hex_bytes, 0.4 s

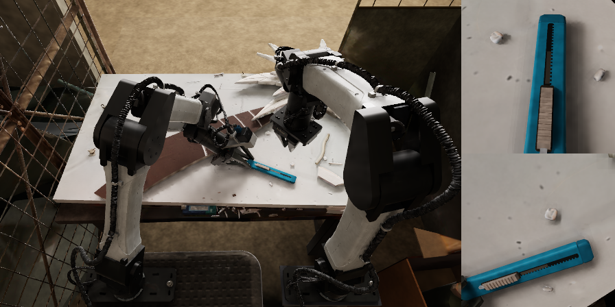R 142 601 419, 0 100 -2, 70 -1 -71, 16. L 44 692 428, 81 51 -29, -34 2 -94, 24. Camera 705, -1 84 55, 100 1 0

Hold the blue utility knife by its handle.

800800800800800800D6591A81A754AE8810614FFF
